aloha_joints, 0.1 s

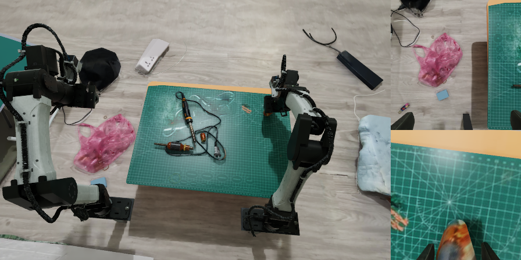R joints -4 116 85 -37 -5 -10, 468 -325 56, 38 6 -92, 13 -99 -1, 46. L joints 13 78 99 -84 6 11, 280 358 302, 46 0 -89, 2 -100 1, 94. Camera -133 -30 942, 46 2 -89, 8 -100 2
[0.230, 1.362, 1.724, -1.459, 0.100, 0.185, 1.00, -0.063, 2.026, 1.483, -0.640, -0.083, -0.174, 0.49]

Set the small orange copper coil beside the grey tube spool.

[0.230, 1.362, 1.724, -1.459, 0.100, 0.185, 1.00, -0.064, 2.018, 1.492, -0.671, -0.082, -0.175, 0.54]
